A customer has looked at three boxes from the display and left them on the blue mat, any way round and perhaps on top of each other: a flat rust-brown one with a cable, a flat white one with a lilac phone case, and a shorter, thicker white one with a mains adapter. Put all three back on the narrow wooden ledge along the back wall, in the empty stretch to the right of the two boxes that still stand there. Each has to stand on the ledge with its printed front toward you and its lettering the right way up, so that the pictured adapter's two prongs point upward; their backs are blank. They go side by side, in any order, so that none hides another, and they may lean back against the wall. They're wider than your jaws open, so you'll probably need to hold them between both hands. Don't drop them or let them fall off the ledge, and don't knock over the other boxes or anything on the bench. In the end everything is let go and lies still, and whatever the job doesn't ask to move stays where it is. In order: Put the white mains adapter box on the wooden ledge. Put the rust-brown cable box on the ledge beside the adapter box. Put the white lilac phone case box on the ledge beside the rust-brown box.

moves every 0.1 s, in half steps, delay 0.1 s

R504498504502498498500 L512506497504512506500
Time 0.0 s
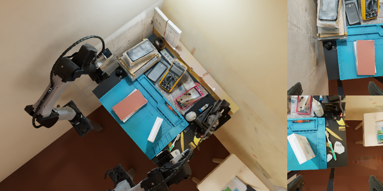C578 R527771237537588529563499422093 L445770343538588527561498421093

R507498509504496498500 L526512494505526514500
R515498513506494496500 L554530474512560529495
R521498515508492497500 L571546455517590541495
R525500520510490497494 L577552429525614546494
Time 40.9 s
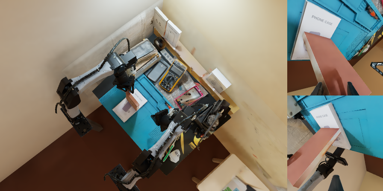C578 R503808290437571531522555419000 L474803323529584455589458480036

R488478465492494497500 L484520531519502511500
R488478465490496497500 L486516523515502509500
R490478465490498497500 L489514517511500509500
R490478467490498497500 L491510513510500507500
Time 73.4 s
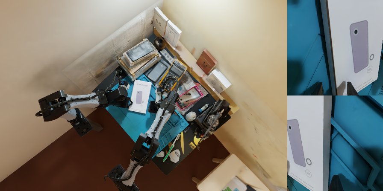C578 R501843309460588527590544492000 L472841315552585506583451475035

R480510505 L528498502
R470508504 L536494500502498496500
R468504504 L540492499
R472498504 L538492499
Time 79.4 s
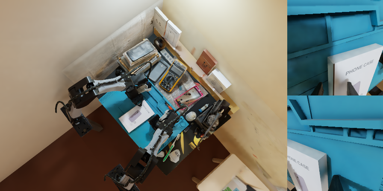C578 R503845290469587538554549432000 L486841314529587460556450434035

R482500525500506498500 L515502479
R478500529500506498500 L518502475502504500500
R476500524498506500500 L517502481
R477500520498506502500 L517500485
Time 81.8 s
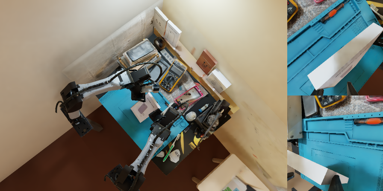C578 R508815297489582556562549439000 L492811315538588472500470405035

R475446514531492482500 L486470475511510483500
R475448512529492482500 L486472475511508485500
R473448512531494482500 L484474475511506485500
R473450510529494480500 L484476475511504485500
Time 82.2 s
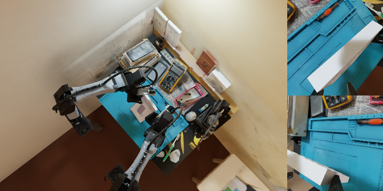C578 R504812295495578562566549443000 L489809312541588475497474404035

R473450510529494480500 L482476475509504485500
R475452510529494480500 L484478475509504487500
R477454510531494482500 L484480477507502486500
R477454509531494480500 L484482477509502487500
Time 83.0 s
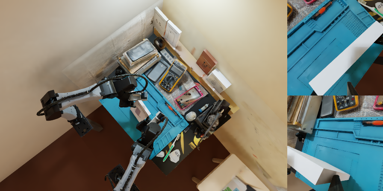C578 R497811289505568573575545452000 L481806307548585480493481402035

R474478504521494487500 L482506475505500492500
R472486500515494493500 L476512470
R470482498512494495500 L474510468498500498500
R468478498512494499500 L472506468
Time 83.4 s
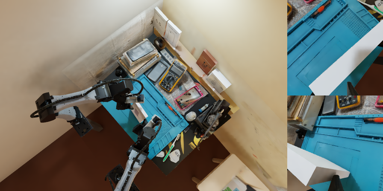C578 R492814285507567574578543454000 L477808303550585482492484402035

R472472504514496499500 L478502472
R477468509514496501500 L484500477
R485468513514496501500 L489500483
R491468515512498501500 L493498487
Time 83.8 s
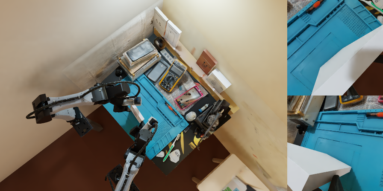C578 R490814284506566574578543455000 L475808302550585481492483402035

R491468517512498501500 L495498490
R491466517512498501500 L495498490
R491466517512496503500 L497498490
R493466518514496503500 L497498490
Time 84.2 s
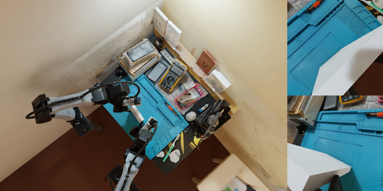C578 R490814284507567574578543455000 L475808301550585481493483402035

R493468518512496501500 L497498490
R493468518512496501500 L500498494
R495470516512496501500 L502496496
R495472516512496501500 L504494498
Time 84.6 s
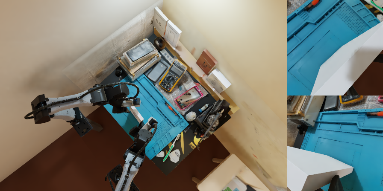C578 R490813284507566575578544455000 L474808301550585482493483402035

R495474516510496499500 L504496496
R497478514510496499500 L504496496
R495482512508496499500 L504496496
R495486512508496501500 L504498494
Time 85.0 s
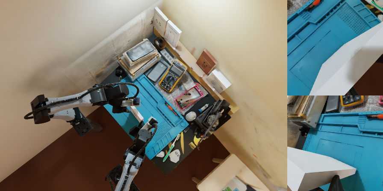C578 R490812285507565576578544455000 L474808301550585483494484402035

R495486510506496500500 L504498494
R495486510506496500500 L504498494
R495488510506496500500 L504498494
R495490508506496500500 L504496494
R495490508506496500500 L504496494
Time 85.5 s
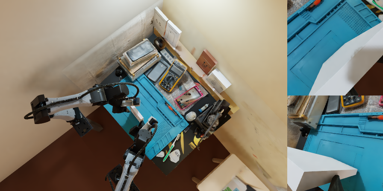C578 R490812285507564576578544456000 L474808301550585483494484401035

R495490508 L504496494
R496492506 L504496494
R496492506 L505496492
R496492506 L505496492
R496492506 L505496492
R496492506 L505496492
R496494506 L505496492
R496494506 L505496492
R494494506 L505496492
R494494506 L505496492496504498500
R496494504 L505496492496504498500
R494494504 L505496492496504498500
R494494504 L505496492496504498500
R494494504 L505496492496504498500
R494494504 L505496492496504498500
R494496504 L505496492496504498500
R496496506 L507496492496504498500
R495496508 L507498492496504498500
R495504508504496500500 L507502492496504498500
R495510508 L509506493496504496500
R496518506 L507508492496504498500
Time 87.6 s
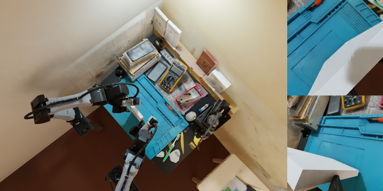C578 R490811286507563577578544456000 L474809302549586484495485401035

R494530502500496502500 L507508492496504498500
R492536493496498502500 L506500494498502496500
R493540484492500503500 L504498494500502496500
R495542480490498503500 L502498498
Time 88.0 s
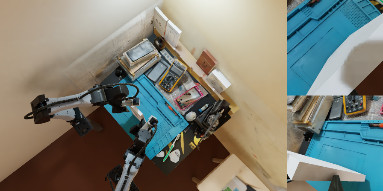C578 R491809287509559580579545458000 L473811302549586485496485401035

R500546476490498505500 L500500502
R502550472490498505500 L498504506498504496500
R504556468488498505500 L495506510
R507560458484498505500 L489508517
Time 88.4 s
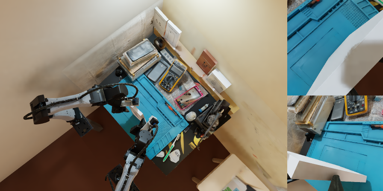C578 R491809287506557582579547461000 L472811302550585484495484401035

R510564447480498507500 L484510525
R521568425475498508500 L484508523
R532574406471500510500 L487508521504498504500
R552574381467504510500 L486508523506496506500
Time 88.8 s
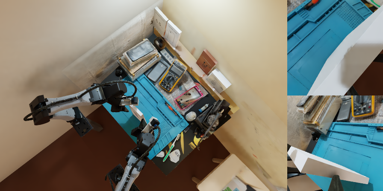C578 R493806285500552586581551470000 L472811301552583478490481402035

R563574362465508512500 L484510527509492509500
R558568376466510506500 L484510529509492509500
R547554401470512500500 L484512531509490509500
R519554433470506502500 L484512529509490509500
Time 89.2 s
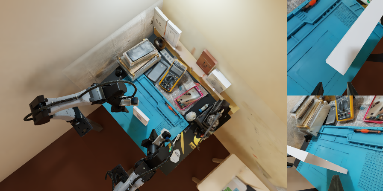C578 R506805272505552585581548466000 L472811302552582478490481402035

R503560448471508508500 L487510521507492509500
R497568454469510512500 L489508511506496506500
R497572454469512516500 L493504508504498504500
R499572454469514516500 L498502504
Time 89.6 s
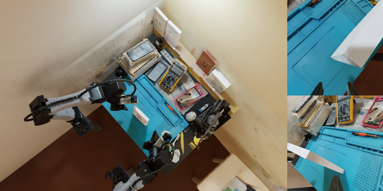C578 R506804271504551586584545469000 L471812304550585482493484402035

R499572454469514516500
R499568458471514516500
R494562466473512514500
R492554471477510512500
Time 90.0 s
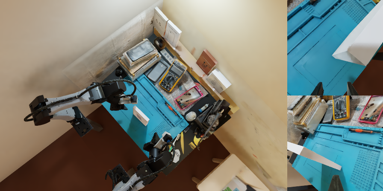C578 R507808267507557582581545462000 L470812305550585483493484401035

R491542477481506511500
R493526485487504509500
R494514494494502506500
R498504498
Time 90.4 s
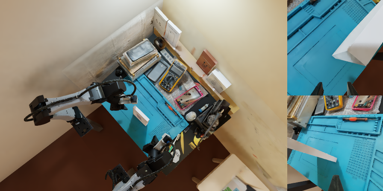C578 R506812265506563577578545457000 L470812305550585483493484401035

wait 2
R500498504
R500498504
hold
R500496502
R500496502
R500496502
hold
L496502500500504504506
L490506501501508510506
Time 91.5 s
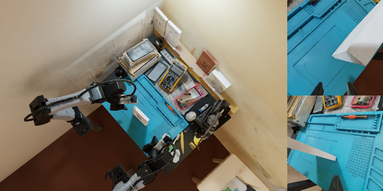C578 R506813265506563577578545457000 L470812305549585483493484401039

L487506507507522518520
L485504513512536527517
L499498508522554534516
L508494499530568536508
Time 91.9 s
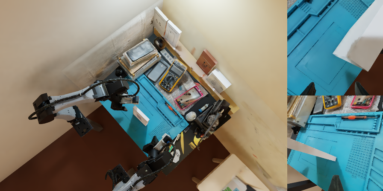C578 R506812265506563577578545457000 L472811307540590480481487403060

L524496478532570536500
L531498458530570534500
L534502448528564534494
L538504448528560532494
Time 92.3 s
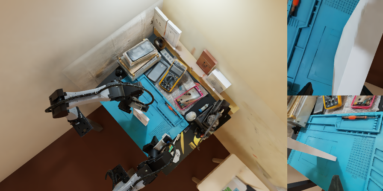C578 R506812265506563577578545457000 L482809301523596482449496414062

L527506456522546526487
L519506461517534519490
L497508482511520515487
L492506493507510511492
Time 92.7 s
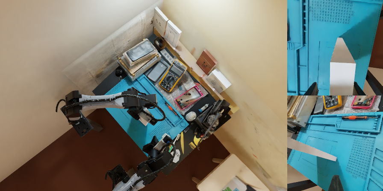C578 R506812265506563578578545457000 L491808293514598486432500427045

L486508501505504508478
L486508501505504508481
L488508501505502508490
L488508501503502508500
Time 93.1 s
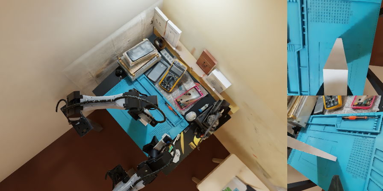C578 R506812265506563578578545457000 L490808293514598487431500427023

L488508501503502508500
L490506499503502508500
L492506499502502506484
L496502500502502502484
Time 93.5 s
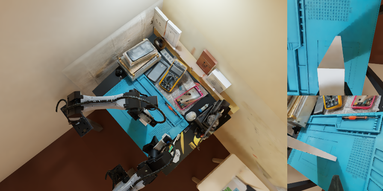C578 R506812265506563578578545457000 L489809293510599488431498428013

L498500500500500500493
hold
hold
hold
L500500502500500500489
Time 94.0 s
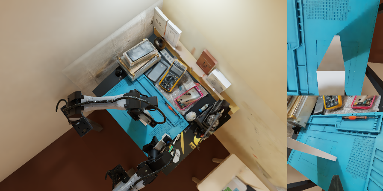C578 R506812265506563578578545457000 L489809293510599488431498428010

L500500502500500500489
L500500502502500500490
L500500502502500500490
L500500502500500500490
L500498502
L500494502
L525464512505504484490
L549432523508508470490
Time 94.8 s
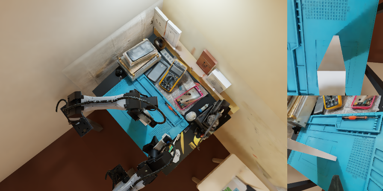C578 R506812265506563578578545457000 L490807294512599489429501429010

L587392552516512441490
L611368576523514419491
L609358604530510410491
L607342613536508406491
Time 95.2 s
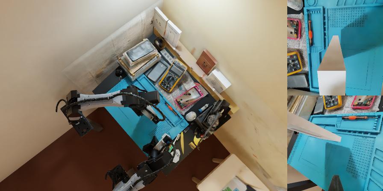C578 R506812265506563578578545457000 L502794305541591498431529434010

L596340621542506413491
L588350624545504421491
L579372634548500437491
L573382643550498447491
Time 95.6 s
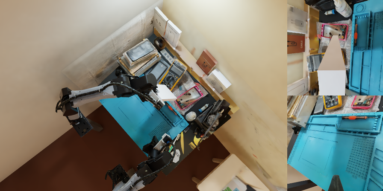C578 R506812265506563578578545457000 L512779325566574514444561444010

L574414651546498465491
L576454655543500481491
L574510645532500498491
L569546633521498509491
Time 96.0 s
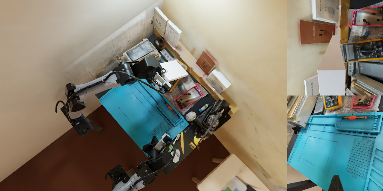C578 R506812265506563578578545457000 L523778349569567528448572455010

L561556606511498509491
L553552584506498506491
L537528553
L532502536502498494491
